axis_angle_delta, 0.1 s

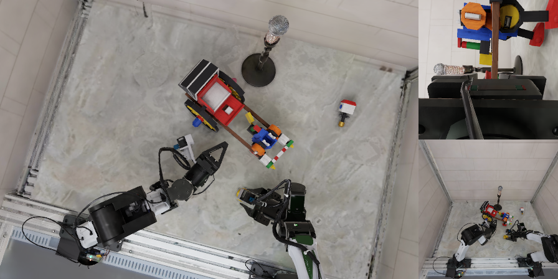R 226 -142 39, 15 71 -69, -98 21 1, 45. L 357 -29 120, 88 -48 1, 1 0 -100, 29. Camera 236 -15 1139, 13 3 -99, 24 -97 0

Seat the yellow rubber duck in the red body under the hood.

right position: 0.3 -0.3 -0.5; rotation: -0.95 0.09 -0.30 1.7; gripper: 4.6
left position: 0.0 0.0 0.0; gripper: 3.0
